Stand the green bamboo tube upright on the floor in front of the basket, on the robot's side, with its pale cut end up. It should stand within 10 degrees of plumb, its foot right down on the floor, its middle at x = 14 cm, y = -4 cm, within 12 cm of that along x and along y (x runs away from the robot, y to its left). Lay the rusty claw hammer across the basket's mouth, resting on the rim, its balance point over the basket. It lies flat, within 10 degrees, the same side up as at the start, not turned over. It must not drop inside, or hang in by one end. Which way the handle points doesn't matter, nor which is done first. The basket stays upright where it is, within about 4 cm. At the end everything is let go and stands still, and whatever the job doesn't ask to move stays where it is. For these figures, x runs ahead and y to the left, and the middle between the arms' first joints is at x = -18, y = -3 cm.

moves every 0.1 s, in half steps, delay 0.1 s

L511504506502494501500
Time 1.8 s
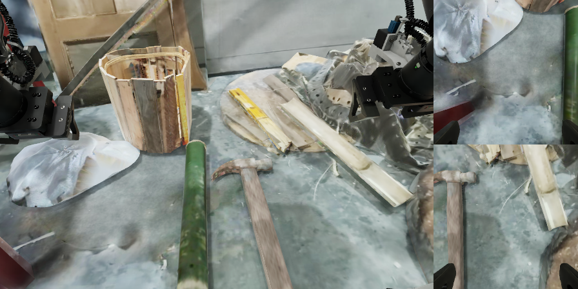C540 R568570347497589546600500508094 L426568337495588547600501509094

L523510512504488500500
L552520518509482500500
L569520523515474501500
L592522519521476499500
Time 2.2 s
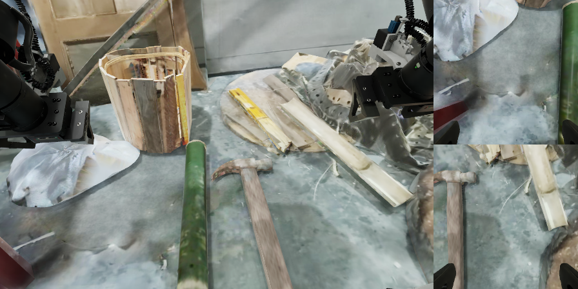C540 R568570347497589546600500508094 L433573339496590544600500509094

L601522519525476500500
L606530517526478498500
L607532520526478498500
L607530520527476496494
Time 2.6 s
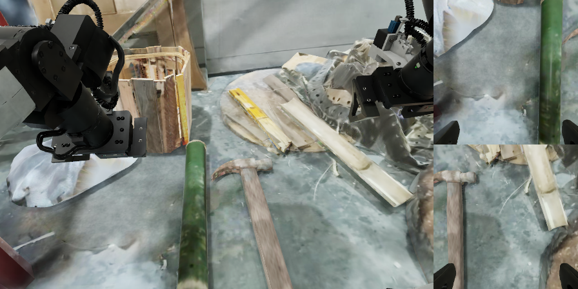C540 R568570347497589546600500508094 L454581339495588547600501508094

L607528520530476495494
L610534519530476495500
L610544519529476497500
L611544513530476498500
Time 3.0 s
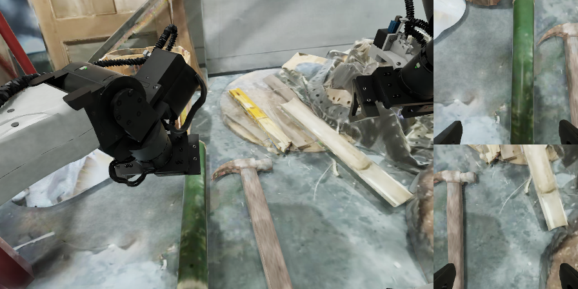C540 R568570347497589546600500508094 L475589338495584554600500508088

L611542508535476498500
L611538504538478497500
L609540498540478496500
L607540495540478496495
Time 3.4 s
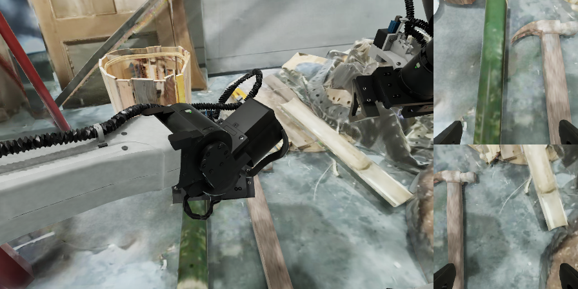C540 R568570347497589546600500508094 L496598336493578562600501510088

L607542490540480496495
L602540486538484497500
L600528485537490494500
L580510490531494492500
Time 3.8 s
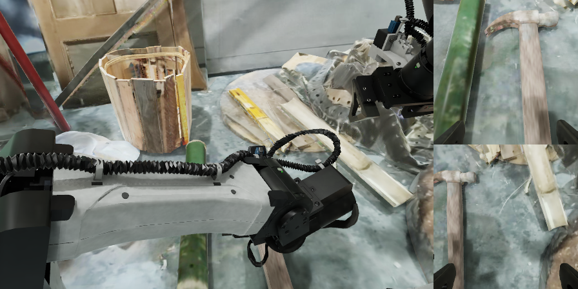C540 R568570347497589546600500508094 L514611330489570570599505511084

L557502494526496493500
L529490504521494495500
L516482513515492497500
L506480514513492498500
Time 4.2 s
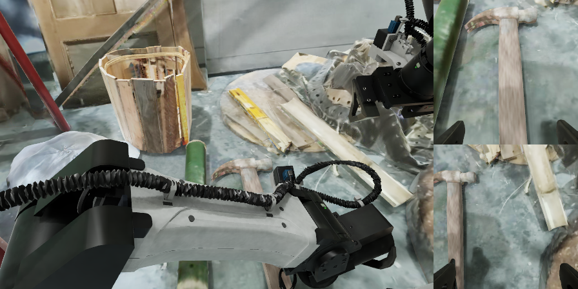C540 R568570347497589546600500508094 L523615326491565575599502510084

L504480513513494498500
L499484511511496501500
L499486511511496501500
L500488509508496502500
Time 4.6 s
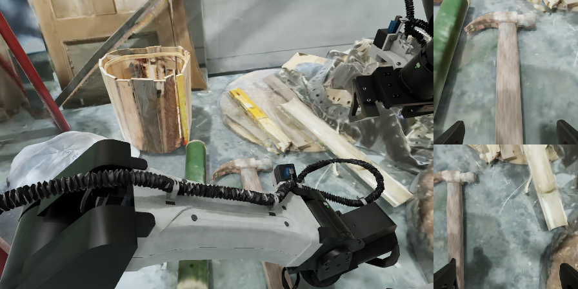C540 R568570347497589546600500508094 L524614327491563577599501511084

L499492506506498501500
L498496504
hold
hold
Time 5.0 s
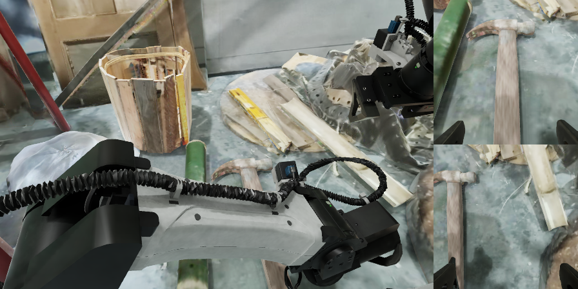C540 R568570347497589546600500508094 L525612328490561579599500513084

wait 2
L504516500499500497500
L510528503501502494500
L513558505502502492500
L513586505502502492500
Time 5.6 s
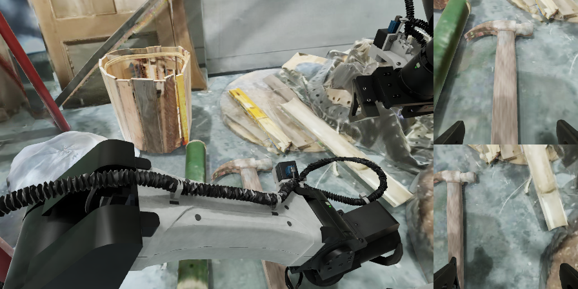C540 R568570347497589546600500508094 L525613329491560579599497513084

L508600502
L502598501500502500500
L500582500
L502574501500502500500
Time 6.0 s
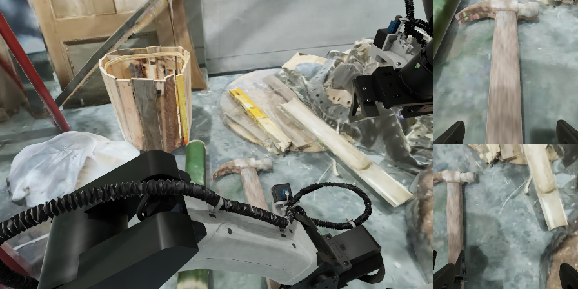C540 R568570347497589546600500508094 L525628328491560579599498513084

L496562498498502504500
L490558497496502507500
L488544496497502505500
L490536497
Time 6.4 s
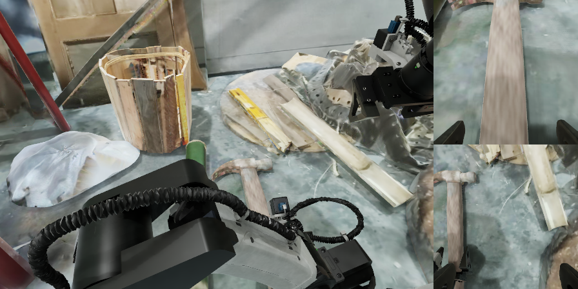C540 R568570347497589546600500508094 L525636328491560579599499513084

L492526498
L494520499
L492518498497502505460
L490516497497502505460
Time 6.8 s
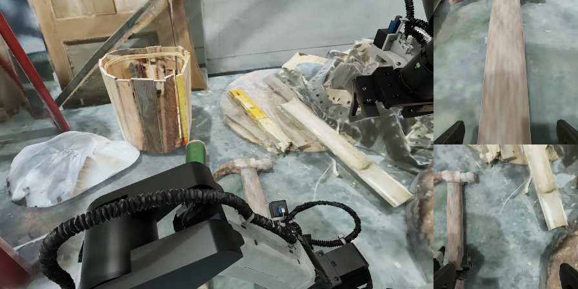C540 R568570347497589546600500508094 L525638328491560579599498513074

L490516497497502505460
L495516497498502504460
L495516497498502504460
L495514497498502504460
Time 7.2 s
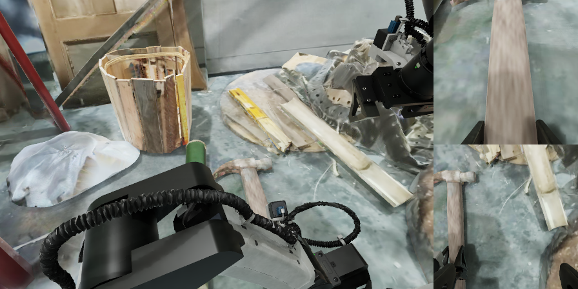C540 R568570347497589546600500508094 L524638328491560580599499513046

L495514497
L495514497495502504490
L495514497495502504490
L495514497495502504490
L495514497495502504490
L495514497495502504490
L495514497495502504490
L495514497495502504490
L495514497495502504490
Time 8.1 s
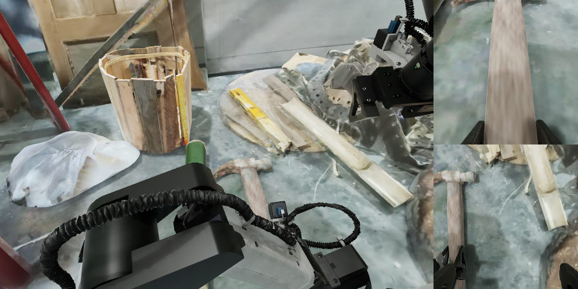C540 R568570347497589546600500508094 L524638328491559580599498513046

L495514497495502504490
L495514497495502504490
L495514497495502504490
L495514497495502504490
L497492510504500505490
L500468522515500506490
L504424540532498503490
L506380557552494500490
L506346566558490497490
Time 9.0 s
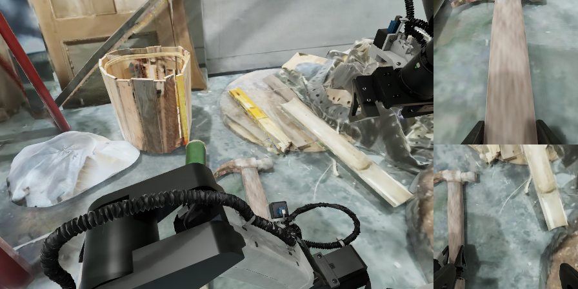C540 R568570347497589546600500508094 L524638329491558581599500511046

L504312570567486492490
L502276582566482487490
L502242591562480481490
L493208600560478475490
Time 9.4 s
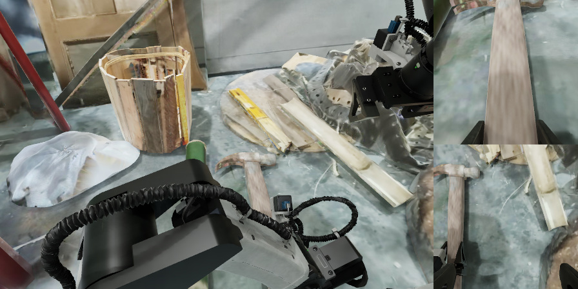C540 R568570347497589546600500508094 L524635334490554584599508506047

L487180606561478469490
L472172601562478467490
L456178592559478470490
L447190588556480471490
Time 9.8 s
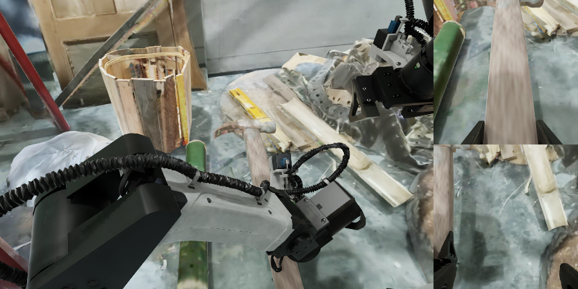C540 R568570347497589546600500508094 L523615346491549587600505507046

L447192585553482467490
L444194581553484464490
L445188579551488459490
L439186578553490455490
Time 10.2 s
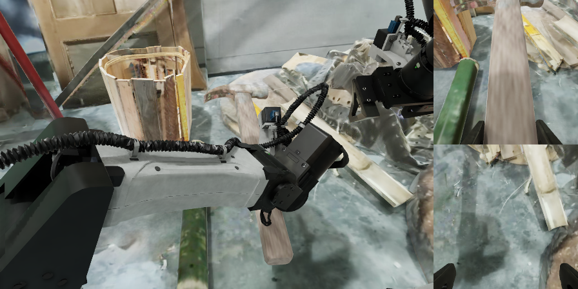C540 R568570347497589546600500508094 L517597358490544589599507508046

L431184577554492454490
L418184574554492454490
L410180573556494453490
L401176568558496454490
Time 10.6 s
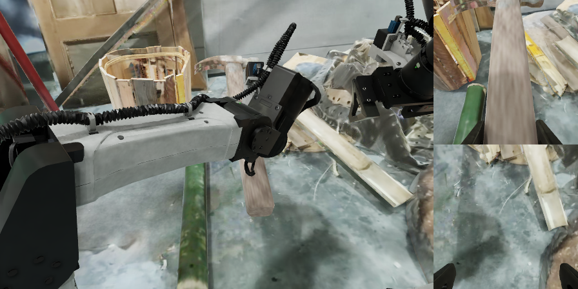C540 R568570347497589546600500508094 L510582372491544589600506507046

L397172563563498454490
L392172559566502456490
L392174556570504457490
L390180555574506462490
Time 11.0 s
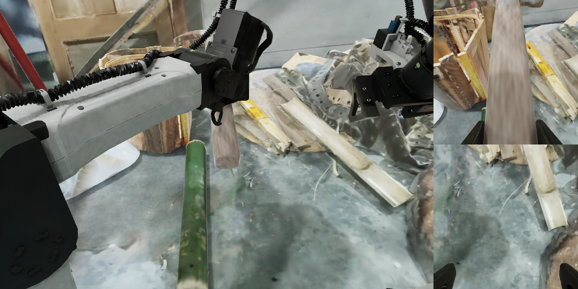C540 R568570347497589546600500508094 L496568386493545589600502507046

L392188556577506466490
L392206563580508472490
L394224569579508478490
L398248571576510484490
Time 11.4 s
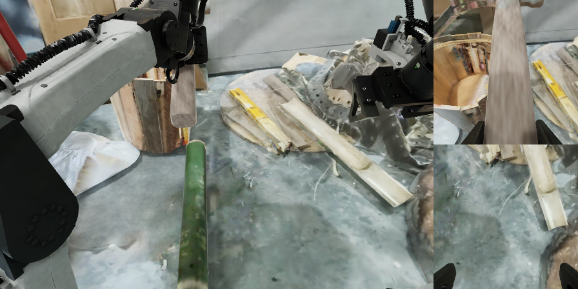C540 R568570347497589546600500508094 L477555399494541591600498508046

L401258572579510487490
L403276569573510491490
L402284566571508494490
L427262545573506493490
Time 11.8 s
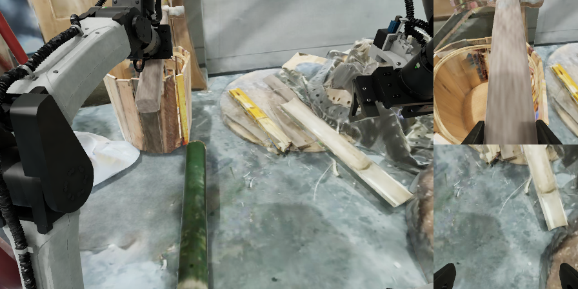C540 R568570347497589546600500508094 L457561416492546589600500509046

L448236527578504493490
L483238511576506492490
L505248507574508492490
L516264504570510491490
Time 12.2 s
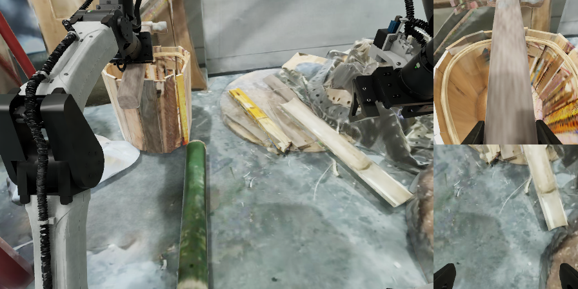C540 R568570347497589546600500508094 L444568424488552584599501513046

L520282508565510491490
L518300505560510493490
L517312498556508493490
L515330492548508494490
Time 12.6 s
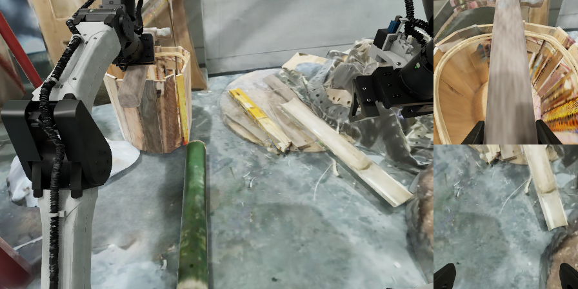C540 R568570347497589546600500508094 L445571426491556582599501510046

L517354489539508494490
L518394478522508493490
L520434470506506492490
L520462465497506492490
